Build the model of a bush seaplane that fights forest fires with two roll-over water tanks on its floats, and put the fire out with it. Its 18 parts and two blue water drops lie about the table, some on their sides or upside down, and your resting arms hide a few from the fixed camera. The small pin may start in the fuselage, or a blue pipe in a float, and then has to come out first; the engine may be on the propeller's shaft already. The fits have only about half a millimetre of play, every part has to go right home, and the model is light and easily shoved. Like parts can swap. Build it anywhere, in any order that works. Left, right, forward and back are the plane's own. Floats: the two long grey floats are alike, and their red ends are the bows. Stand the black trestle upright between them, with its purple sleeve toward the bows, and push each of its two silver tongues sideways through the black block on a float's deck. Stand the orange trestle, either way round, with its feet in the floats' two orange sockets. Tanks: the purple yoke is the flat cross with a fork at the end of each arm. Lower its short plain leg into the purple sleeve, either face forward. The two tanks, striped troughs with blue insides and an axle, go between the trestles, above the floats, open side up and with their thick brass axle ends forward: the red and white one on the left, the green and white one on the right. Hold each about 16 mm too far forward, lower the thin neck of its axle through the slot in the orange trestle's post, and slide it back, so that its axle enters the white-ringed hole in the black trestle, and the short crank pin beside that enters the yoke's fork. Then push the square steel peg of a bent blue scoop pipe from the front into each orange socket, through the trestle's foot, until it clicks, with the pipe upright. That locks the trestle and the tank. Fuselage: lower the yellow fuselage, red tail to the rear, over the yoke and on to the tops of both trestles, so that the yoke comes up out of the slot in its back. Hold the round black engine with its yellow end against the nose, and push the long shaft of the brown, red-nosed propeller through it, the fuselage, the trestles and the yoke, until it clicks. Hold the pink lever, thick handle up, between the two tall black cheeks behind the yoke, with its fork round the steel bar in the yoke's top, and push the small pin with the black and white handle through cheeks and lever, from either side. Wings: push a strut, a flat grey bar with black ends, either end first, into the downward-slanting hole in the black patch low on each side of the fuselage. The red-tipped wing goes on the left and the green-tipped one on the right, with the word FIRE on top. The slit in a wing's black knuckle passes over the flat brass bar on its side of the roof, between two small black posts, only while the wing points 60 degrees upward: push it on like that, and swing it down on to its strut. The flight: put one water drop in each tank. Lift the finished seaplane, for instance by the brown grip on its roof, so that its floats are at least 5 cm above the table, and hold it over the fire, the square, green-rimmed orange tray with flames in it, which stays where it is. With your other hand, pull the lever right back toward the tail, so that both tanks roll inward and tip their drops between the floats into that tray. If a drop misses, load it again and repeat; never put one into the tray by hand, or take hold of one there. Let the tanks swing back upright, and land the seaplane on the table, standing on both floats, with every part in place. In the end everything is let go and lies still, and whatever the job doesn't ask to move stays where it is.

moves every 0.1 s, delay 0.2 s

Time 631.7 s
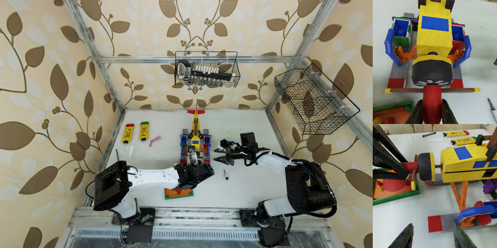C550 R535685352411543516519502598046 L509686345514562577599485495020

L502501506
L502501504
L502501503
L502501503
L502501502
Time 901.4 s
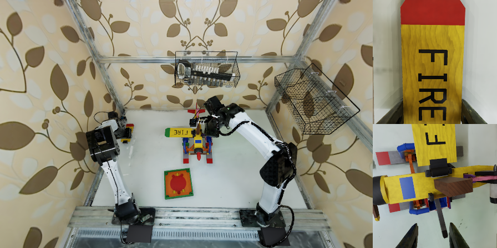C550 R525665376474592530514472595038 L393715406497594533600501505062

R527485503490492513507 L507472502502502499490
R521484498491490514507 L512461507507504499490
R516485494491489515507 L517451513512506499490
R515482494492489517500 L520442516515507499490
R510481492494490517506 L525435518518508499490
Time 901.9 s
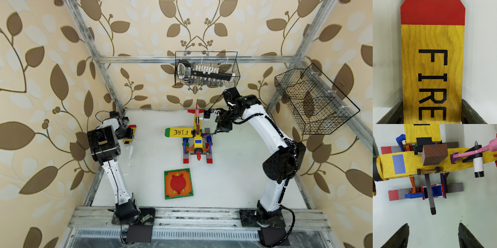C550 R538658380459589521513483598059 L399714404503596529600496501062

R502482487496490517505 L528436516520509498490
R494482483497489517500 L531440514520510498490
R491484485498491514500 L522450513517508499490
R490481482499491515506 L522449513518509499490
R489478480499491515506 L524446512520509499490
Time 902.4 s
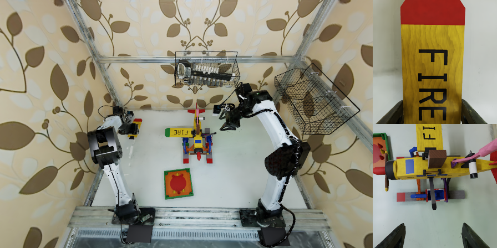C550 R542653379444581514509488599064 L410703407511592538599492492062

R488475476500490517500 L529442510521511498490
R490476478500492514500 L523444512520509499490
R491474477501492515505 L524443512521510499490
R491473476501492516505 L525444509521510498490
R490472474501491517500 L530443505521511498490
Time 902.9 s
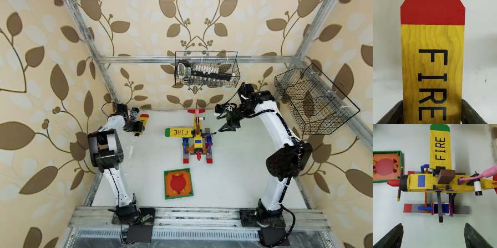C550 R538648375431572508501489599072 L423693408520586546597488479062

R492475478501492514500 L524446507520509498490
R492473478502492515506 L525444506521510498490
R493473477502492516506 L526444503521511498490
R493470474502492518500 L531442499522512497490
R494473478502493515500 L524446501520510498490
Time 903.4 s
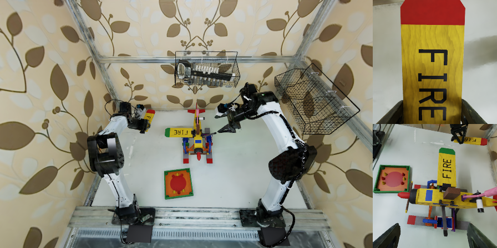C550 R535643370421562504495488599078 L433686407529581551594486469062

R494472479502493515500 L526444500521511497490
R494472479502493516500 L526444497522511497490
R495471477502493517500 L531443493522512497490
R497474479502495515500 L525446495521511497490
R496476482503495513500 L526444495522511497490
